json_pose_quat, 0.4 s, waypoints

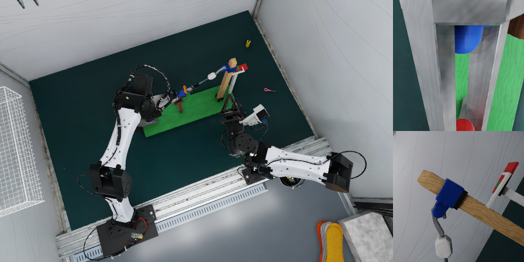R 265 -216 280, 96 -29 4, -11 -47 -87, 58. L 381 52 140, 18 -25 -95, -98 -12 -16, 28. Camera 9 12 1093, 23 -8 -97, -34 -94 0
{"right": {"position": [0.265, -0.216, 0.280], "rotation": [0.270, -0.539, 0.437, -0.668], "gripper": 0.058}, "left": {"position": [0.381, 0.052, 0.140], "rotation": [0.031, 0.731, -0.664, 0.151], "gripper": 0.028}}

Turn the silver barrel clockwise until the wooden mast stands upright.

{"right": {"rotation": [0.270, -0.539, 0.436, -0.668]}, "left": {"position": [0.378, 0.051, 0.139], "rotation": [0.079, 0.703, -0.699, 0.104], "gripper": 0.000}}
